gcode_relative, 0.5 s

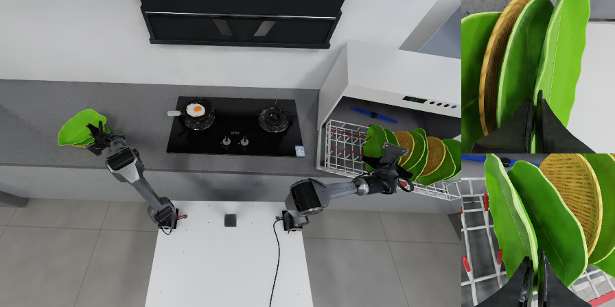R 175 -608 194, 62 -60 -51, -58 -79 23, 5. L 366 698 59, 41 85 -32, 18 27 95, 4. Camera -177 6 865, 48 0 -88, 1 -100 1

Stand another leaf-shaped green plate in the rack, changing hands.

T1 G91 G1 X-0.1 Y-0.2 Z0.7 A0.1 B0.2 C0.0 S0.0
T2 G91 G1 X-11.4 Y-11.5 Z31.9 A0.1 B0.0 C0.2 S0.0
